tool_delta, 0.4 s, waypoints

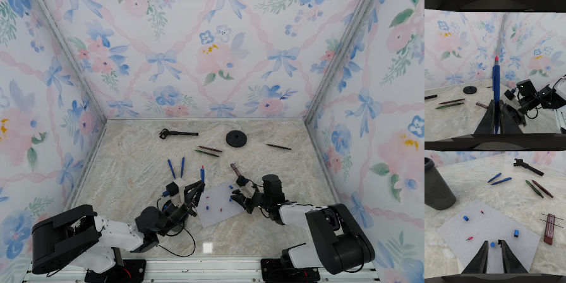R 104 830 389, -76 51 40, 49 4 87, 23. L -30 650 341, 68 -23 70, 67 -19 -72, 9. Camera 888, 1 78 63, 100 -1 0

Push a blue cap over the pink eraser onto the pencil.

R474495520500499496501 L500500500500500500491
